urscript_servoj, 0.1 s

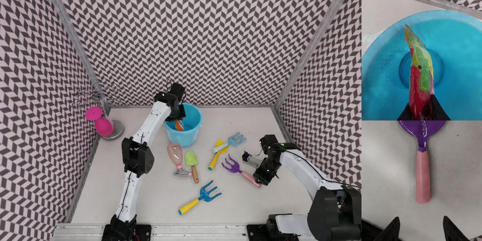R joints 2 78 53 -64 0 -46, 215 -295 78, -1 0 -100, 74 -67 -1, 57. L joints -23 132 140 -72 -4 -33, 496 98 181, 40 -11 -91, 14 -97 18, 18. Camera -106 69 884, 64 1 -77, 0 -100 -1
servoj([0.0374, 1.3685, 0.9171, -1.1115, -0.0007, -0.7965]) # right
rq_move(98) # right
servoj([-0.4082, 2.3080, 2.4440, -1.2639, -0.0678, -0.5820]) # left
rq_move(206) # left

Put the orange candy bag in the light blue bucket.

rq_move(97) # right
servoj([-0.4230, 2.3540, 2.4565, -1.2316, -0.0972, -0.5455]) # left
rq_move(255) # left
